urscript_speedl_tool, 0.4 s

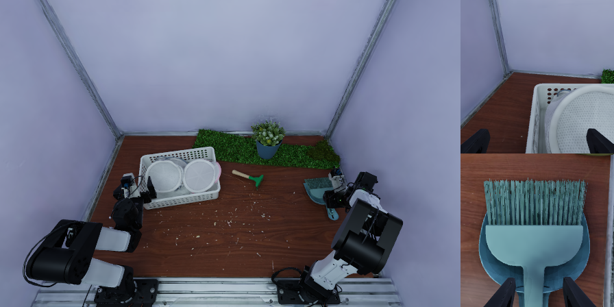R 409 826 452, -6 85 53, 100 1 10, 49. L -373 738 478, -22 6 97, 98 3 21, 93. Camera 884, -1 77 64, 100 1 0

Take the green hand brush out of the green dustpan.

speedl(in_tool([-0.010, 0.000, 0.022, 0.00, 0.00, 0.00]), a=5) # right
rq_move(122) # right
speedl(in_tool([0.000, 0.000, 0.000, 0.00, 0.00, 0.00]), a=5) # left
rq_move(0) # left
